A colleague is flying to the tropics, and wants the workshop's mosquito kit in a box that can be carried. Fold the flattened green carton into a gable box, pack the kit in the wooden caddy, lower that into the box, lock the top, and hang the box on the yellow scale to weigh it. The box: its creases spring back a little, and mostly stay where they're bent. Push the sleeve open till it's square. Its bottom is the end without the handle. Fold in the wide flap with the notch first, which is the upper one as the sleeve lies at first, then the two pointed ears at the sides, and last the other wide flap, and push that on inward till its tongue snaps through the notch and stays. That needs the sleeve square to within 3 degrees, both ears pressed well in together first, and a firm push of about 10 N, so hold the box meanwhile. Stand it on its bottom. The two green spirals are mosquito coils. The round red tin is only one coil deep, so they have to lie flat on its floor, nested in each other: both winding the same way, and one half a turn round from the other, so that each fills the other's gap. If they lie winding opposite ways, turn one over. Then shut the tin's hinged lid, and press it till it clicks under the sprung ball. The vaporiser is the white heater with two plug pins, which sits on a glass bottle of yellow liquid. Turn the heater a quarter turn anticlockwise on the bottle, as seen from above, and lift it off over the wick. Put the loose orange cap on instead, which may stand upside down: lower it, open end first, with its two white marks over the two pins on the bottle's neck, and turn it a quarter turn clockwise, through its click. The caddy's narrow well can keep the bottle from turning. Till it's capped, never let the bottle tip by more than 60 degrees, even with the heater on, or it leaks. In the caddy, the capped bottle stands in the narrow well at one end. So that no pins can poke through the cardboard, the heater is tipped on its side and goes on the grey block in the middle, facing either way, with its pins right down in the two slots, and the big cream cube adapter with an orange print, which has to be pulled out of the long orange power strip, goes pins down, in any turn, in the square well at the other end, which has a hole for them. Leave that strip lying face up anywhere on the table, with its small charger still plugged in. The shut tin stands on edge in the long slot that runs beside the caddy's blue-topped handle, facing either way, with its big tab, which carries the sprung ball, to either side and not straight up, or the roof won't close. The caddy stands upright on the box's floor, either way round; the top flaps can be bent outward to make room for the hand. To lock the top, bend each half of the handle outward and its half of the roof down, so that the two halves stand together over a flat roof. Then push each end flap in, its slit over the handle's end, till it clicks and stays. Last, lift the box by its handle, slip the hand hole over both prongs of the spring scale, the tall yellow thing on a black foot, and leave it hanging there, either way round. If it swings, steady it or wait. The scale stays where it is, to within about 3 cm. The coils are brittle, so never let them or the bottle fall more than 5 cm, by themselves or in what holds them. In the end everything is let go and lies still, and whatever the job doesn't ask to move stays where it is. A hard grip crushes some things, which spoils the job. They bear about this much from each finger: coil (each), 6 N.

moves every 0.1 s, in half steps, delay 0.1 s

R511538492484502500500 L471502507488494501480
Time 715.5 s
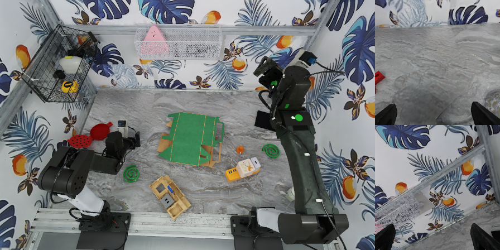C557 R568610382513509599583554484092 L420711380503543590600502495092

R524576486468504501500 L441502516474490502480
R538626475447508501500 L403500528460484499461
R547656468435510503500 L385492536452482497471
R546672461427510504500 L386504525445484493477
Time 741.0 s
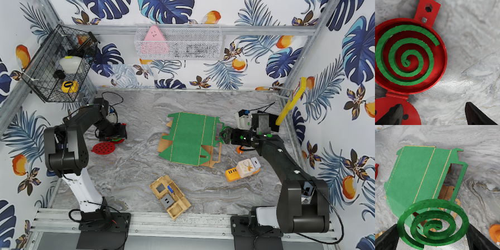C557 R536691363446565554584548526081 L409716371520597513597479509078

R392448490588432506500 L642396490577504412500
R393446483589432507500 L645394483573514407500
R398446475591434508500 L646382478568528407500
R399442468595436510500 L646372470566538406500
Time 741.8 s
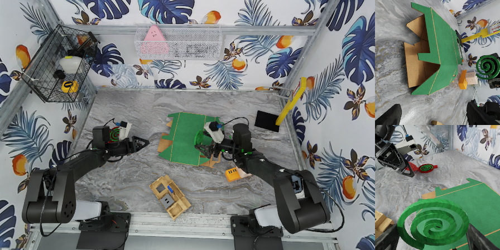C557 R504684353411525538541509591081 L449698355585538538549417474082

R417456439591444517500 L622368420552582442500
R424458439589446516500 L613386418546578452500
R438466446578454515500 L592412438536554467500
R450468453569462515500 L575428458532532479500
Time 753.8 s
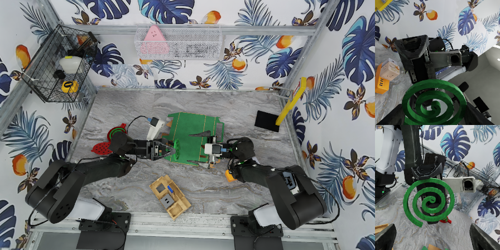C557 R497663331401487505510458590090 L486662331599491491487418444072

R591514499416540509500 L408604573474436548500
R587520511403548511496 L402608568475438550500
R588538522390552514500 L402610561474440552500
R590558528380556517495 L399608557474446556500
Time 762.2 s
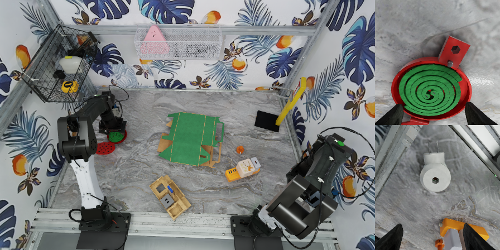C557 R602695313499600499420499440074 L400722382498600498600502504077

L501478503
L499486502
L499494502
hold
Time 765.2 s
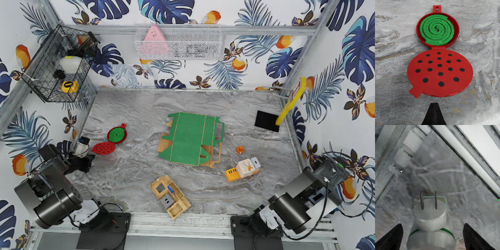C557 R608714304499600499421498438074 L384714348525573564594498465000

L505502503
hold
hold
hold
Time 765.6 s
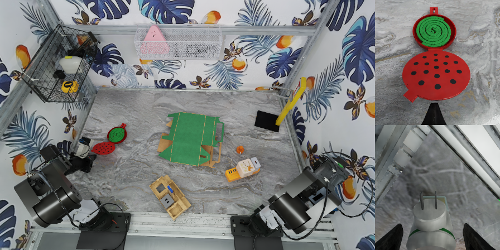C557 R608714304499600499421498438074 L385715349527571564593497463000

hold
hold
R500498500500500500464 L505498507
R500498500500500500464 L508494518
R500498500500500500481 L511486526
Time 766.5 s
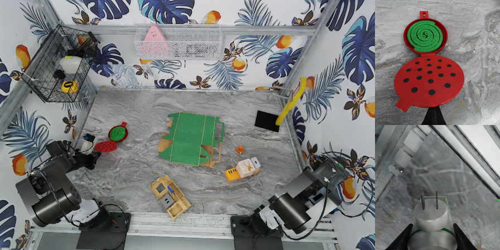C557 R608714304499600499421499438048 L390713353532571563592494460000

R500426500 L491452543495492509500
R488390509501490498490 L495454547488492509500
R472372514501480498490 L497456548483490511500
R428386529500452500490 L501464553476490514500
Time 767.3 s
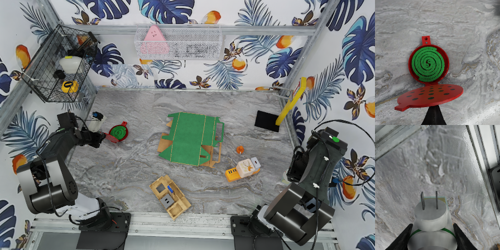C557 R594689316500600500453500412048 L396702371528581552591496458000

R371452528497404501490 L501510553455486524500
R368464517500404500490 L501520548454486525500
R365470509501406498490 L500526546452486526500
R366478496501406498490 L498536538451488528500
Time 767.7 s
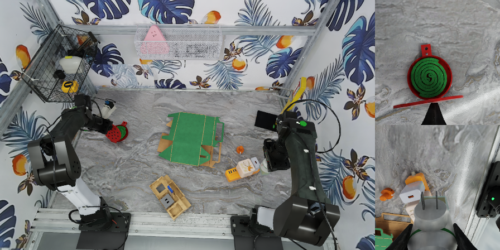C557 R571683323499600498508498400048 L401704383521591536591495459000

R369482491503406499490 L495542531451488528500
R373486484503406499490 L491548520454490527500
R375492478503406499490 L489550512454490525500
R378496473503406499490 L488548505459492526500
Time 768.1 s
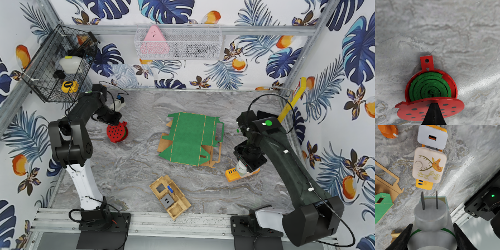C557 R547682322500600498559498419048 L404712392512598516592495461000

R380500470503404499490 L487544502462494525500
R381500468506404501490 L485526490472494519500
R379502467507404504490 L482508483483494516500
R379504462507406504490 L478496477488494514500
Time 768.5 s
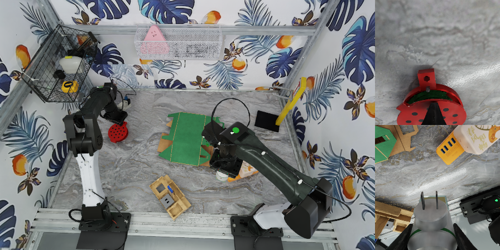C557 R526683314502600496592496462048 L405720395506600502592495462000

R378506457506408506490 L478490486493496512500
R380510453506412506490 L479490489494496511500
R383512451505418507490 L480490491494496511500
R388516447505426507490 L484490496497498510500
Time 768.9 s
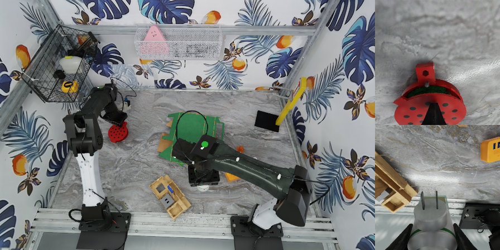C557 R507685305504600497599496511048 L404720393504600498593496463000

R391518441505430507490 L487492500499498506500
R394520439504436509490 L492500498
R397522438504440509490 L496500500
R424532459504458509490
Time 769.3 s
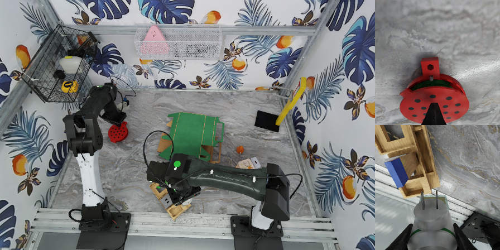C557 R490690294505600499588497547048 L403719393501600497593498464000

R448542479502474508490
R474546497502488508490 L502504501
R487552502502494505490 L500506500
R491538504 L500506500
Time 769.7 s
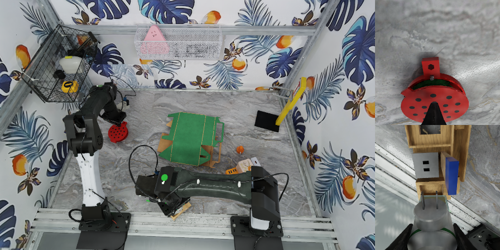C557 R483696289503600499581498559048 L403719393501600498593499464000

R488520505 L500504500
R486508504502498505490 L503504499
R492506502 L500504500
R495506502
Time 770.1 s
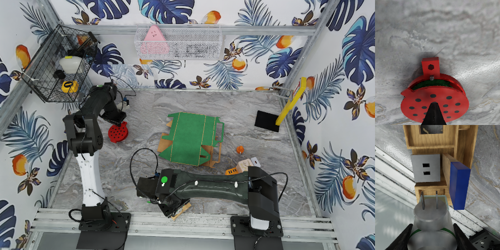C557 R483699289502600500580499560048 L403719393501600498593499464000

R496506503
R498506504
R499504502
hold
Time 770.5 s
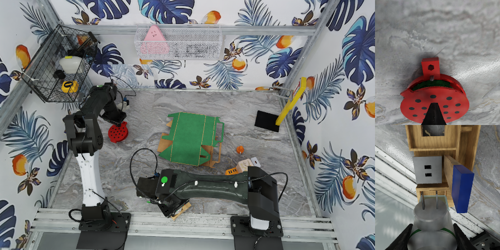C557 R482700289501600500580500560048 L403719393501600498593499464000

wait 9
R497502501500502500490 L503512506
R495506502500504500490 L506522514
R495506502 L504530514
R496502500 L501528514
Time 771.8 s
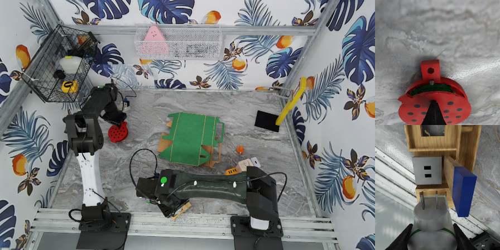C557 R482700289501600500580499560048 L403722393501600496593498464000

R497506501 L501516514
R497512501 L503514511
R497520501 L501514510
R497522501 L501514510
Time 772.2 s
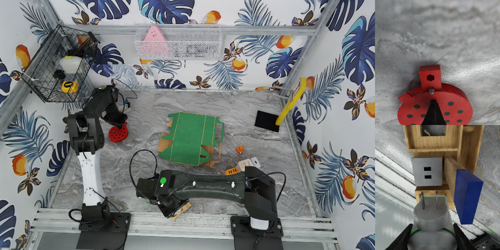C557 R482702289502600500580499560048 L403724393501600495593498464000

R495514502 L501514510
R495514502 L501514510
R495514502 L503514511
R497514501 L501514510
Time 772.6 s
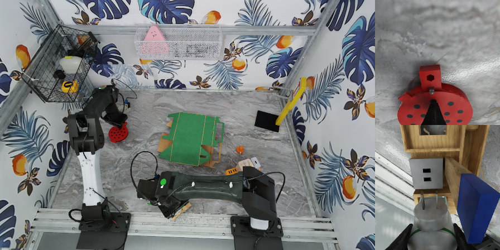C557 R482704289501600500580499560048 L403724393501600495593498464000

R497516501 L501514510
R497518501 L501514510
R497514501 L501514510
R497510501 L501514510
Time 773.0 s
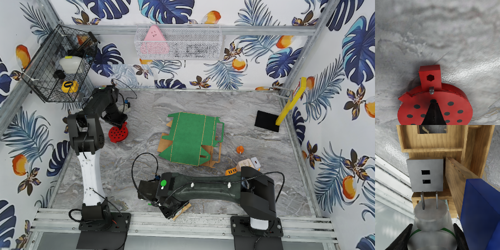C557 R482707289502600500580499560048 L403724393501600495593498464000

R495504502 L503514511
R496502503 L501514510
L501514510
L501514510
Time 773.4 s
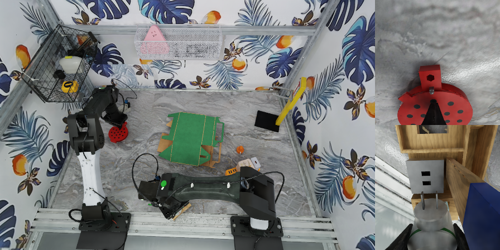C557 R482707289501600500580499560048 L403724393501600495593498464000

L501514510
L501514510
L501514510
L501514510
L501514510
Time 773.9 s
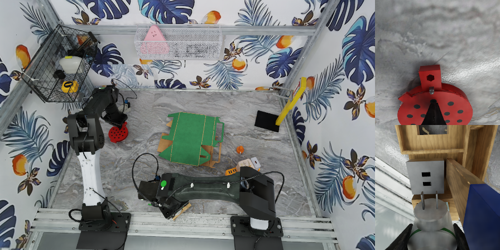C557 R482707289501600500580499559048 L403724393501600495593498464000

L501514510
L501514510
L501514510
L503514511
L501514510
R500500500500480500490 L501496510
R500500500500458500490 L503478511
R501500498500436500490 L509458514
R499500497500420500490 L513440518
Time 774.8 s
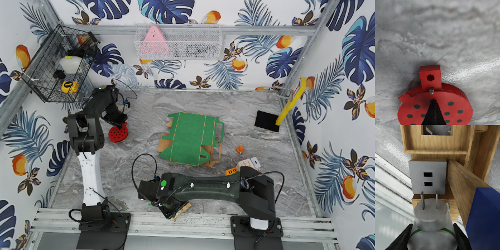C557 R482707289501600500575499566048 L403724394501600495593498464000

R499500497500410500490 L518434517
R499500497500404500490 L524440511
R499500497500402500490 L520464497
R499498497502400501490 L514482491494500499500
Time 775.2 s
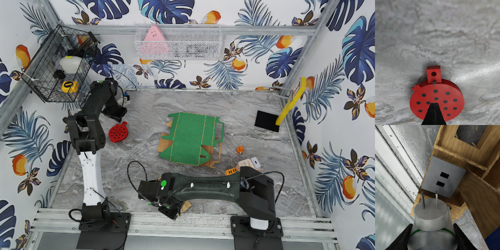C557 R482707289501600500545500589048 L404714398500600501593500464000

R497500496500400500490 L508494486493498501500
R499500493497400501490 L507494492
R499500488496404500490 L505492498
R501498489496408498490 L504492500
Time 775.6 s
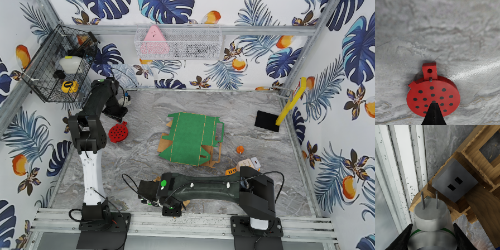C557 R481708290500600503502497600048 L405714397501600497593498464000

R504498488496412498490 L505492503
R504498488496414498490 L504494502
R504498488496416498490 L502496501
R504498488496416498490
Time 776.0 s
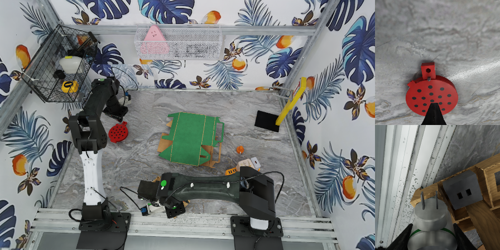C557 R481708290500600502464498593048 L406713397501600497593499464000

R504498488496424498490
R504498488496432498490
R504498488496452498490
R504498488496468498490
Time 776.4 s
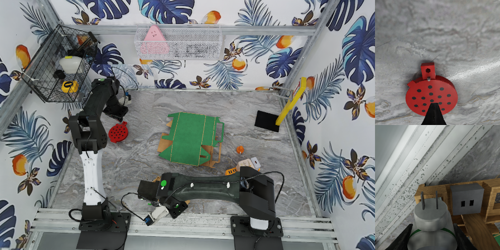C557 R481708290500600502436499577048 L406713397501600497593499464000

R503498490496480498490
R503498490496486498490
R503498490496490498490
R503498490496494498490
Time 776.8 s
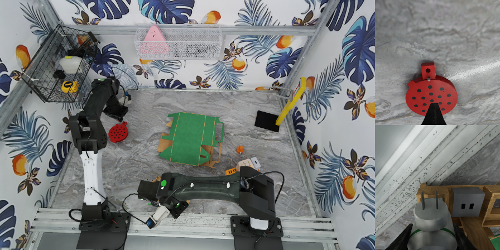C557 R481708290500600501430499571048 L406713397501600497593499464000

R504498493
R504498493
R504498493
R503498495
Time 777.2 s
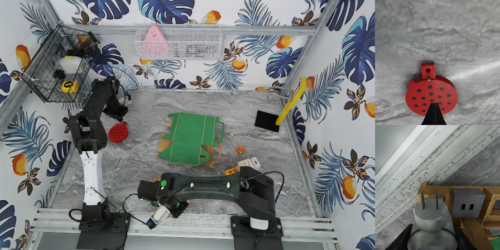C557 R481708290500600501428499570048 L406713397501600497593499464000

R503500495
R503498495
R503498495
R503500495
R502500496
R502500496
R500500496
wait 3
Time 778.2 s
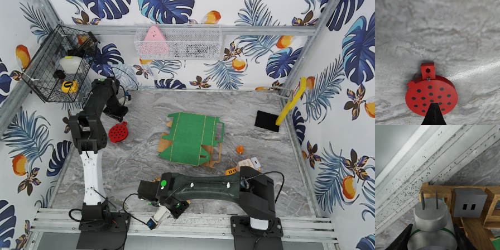C557 R482707289501600500428500570048 L406713397501600497593499464000

hold
hold
R498500499501500503514
R498498499501500503512
R502498501500500500509
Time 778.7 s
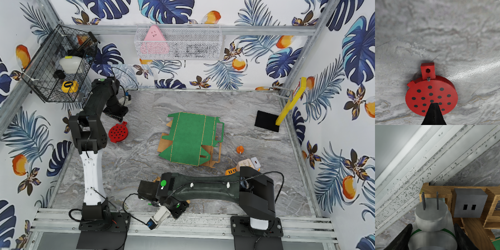C557 R482707289501600499429501570055 L406713397501600497593499464000

R503500504
R506484506504500497500
R509470505
R499458502501498503500
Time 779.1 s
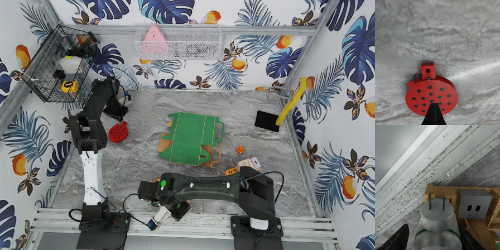C557 R483707288502600498429503570059 L406713397501600497593499464000

R489450499498496508500
R479450493484494525500
R473448490472494539500
R478450490460494553500
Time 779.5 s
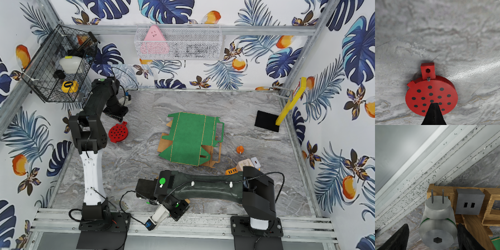C557 R481702286499600493428505569059 L406713397501600497593499464000

R483452498456496560500
R485458499454494564500
R481460497455494567500
R479464500456494569500
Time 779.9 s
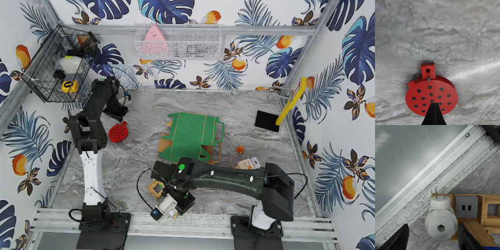C557 R482697286477593470429505570059 L406713397501600497593499464000

R481464501458494570500
R479466505459494571500
R480468507461494572500
R485474510462496570500
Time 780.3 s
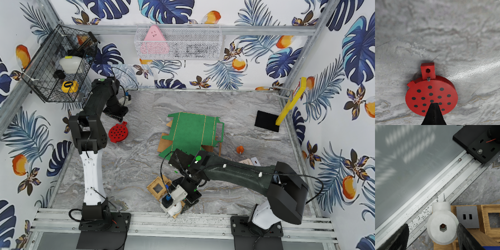C557 R483696287454573450430506572059 L406713397501600497593499464000

R491480513463498569500
R495490513470500556500
R498502512475500543500
R500506509488500527500
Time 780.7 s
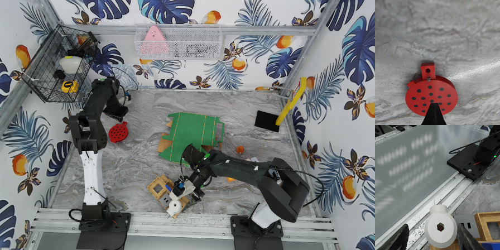C557 R484696289438548438432505573059 L406713397501600497593499464000

R501506507497500514500
R500500504503500511500
R499500506505500507500
R499500506505500507500
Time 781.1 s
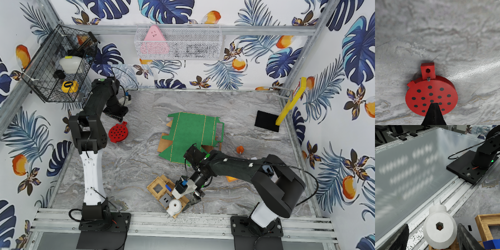C557 R484697289435542436432505573059 L406713397501600497593499464000

R502500505505500507500
R502500505505500507500
R500500504503500506500
R500500504503502506500
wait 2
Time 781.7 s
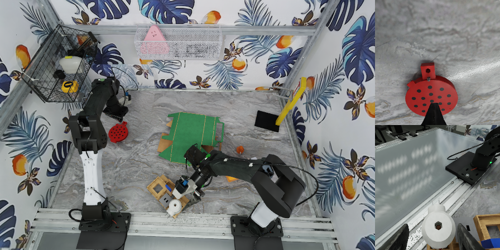C557 R484698289434541437432503573059 L406713397501600497593499464000

R498496504
R499494502
R500494500
R500496500
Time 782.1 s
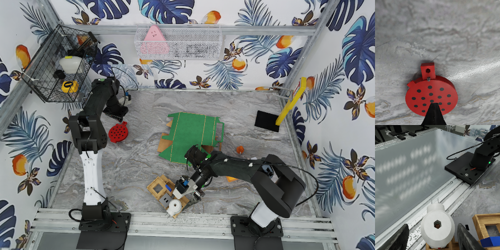C557 R484698290434541437432501573059 L406713397501600497593499464000

hold
hold
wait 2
R491508504501502498500
R482514508503504499500
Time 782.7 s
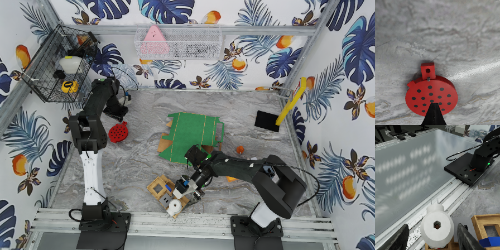C557 R484697290433540438432501573059 L406713397501600497593499464000

R479524505
R480532503
R484538496
R485542494
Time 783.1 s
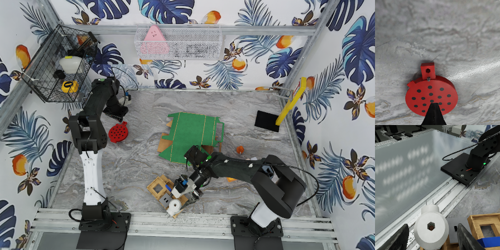C557 R482698291431540439434500575059 L406713397501600497593499464000

R488536493
R489534494
R491532495
R494534494501500494500
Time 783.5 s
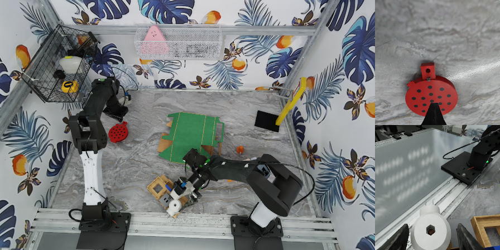C557 R481701290431539439434500575059 L406713397501600497593499464000

R494534494499500493500
R498530495499500493500
R501526494499498493500
R501522494499498493478
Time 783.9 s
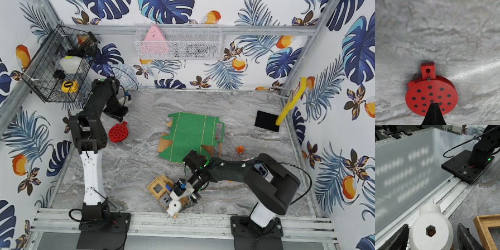C557 R481703289431539439434501575059 L406713397501600497593499464000

R500520496501498494478
R500518496501498494488
R500518496501498494490
R500518496501498494490
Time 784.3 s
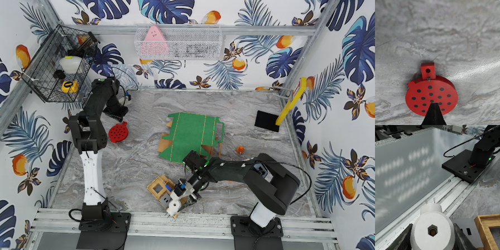C557 R481704289431539439434501575047 L406713397501600497593499464000

R500518496501498494490
R499518497501500494490
R501518498504500493490
R502516501504500493490
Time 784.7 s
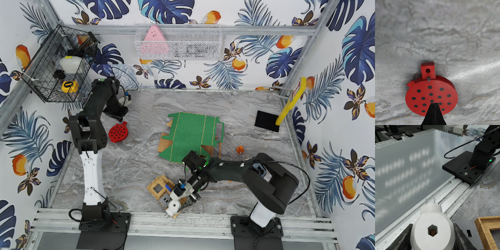C557 R480704289431538438433501574047 L406713397501600497593499464000

R503518499504500493490
R502518501504500493490
R502516501504502493490
R502516501504502493490
R502518501504502493490
R503518499504502493490
R503516499504500493490
R503518499502500492490
R504516500502502492490
R502516501504502493490
R504516500504502493490
R504516500504502493490
R503510499503500495490
R503506499502498496490
R503502499501496498490
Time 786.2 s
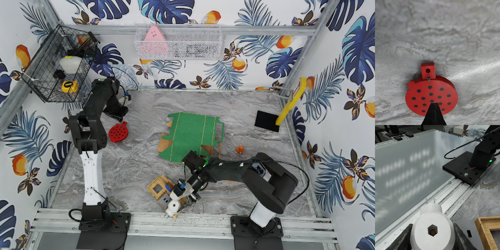C557 R480704289432537437433501574047 L406713397501600497593499464000

R501498498500494500490
R503498499498492499490
R503496499498492499490
R503488499498498499490
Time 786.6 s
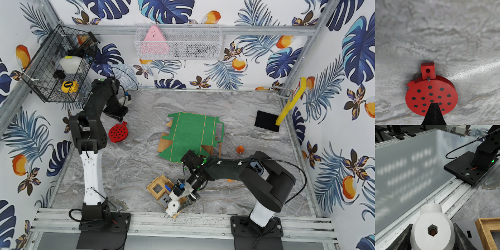C557 R480704289434538435431502572047 L406713397501600497593499464000

R502482501498506499490
R503474499498506499490
R506464497498506499490
R506454497
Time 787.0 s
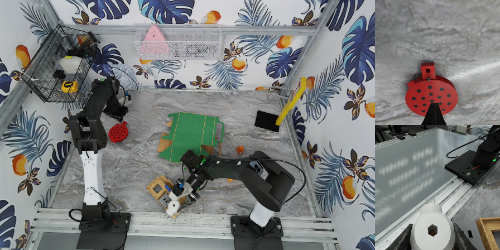C557 R480704288434539436431503572047 L406713397501600497593499464000

R506444497496504503490
R504436497495504504490
R501428498493502508490
R496424500494502511490
